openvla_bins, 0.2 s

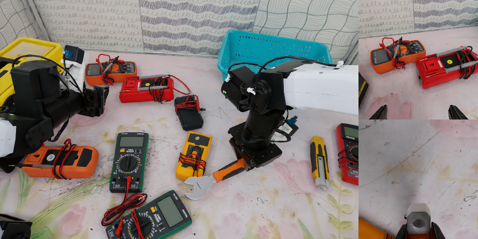R 158 101 574, -1 65 76, 45 68 -58, 26. L -218 -80 614, 20 -42 88, 97 21 -12, 66. Camera 560, 1 -66 -75

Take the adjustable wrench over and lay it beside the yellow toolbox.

123 110 118 136 117 126 0 137 127 118 128 125 139 178
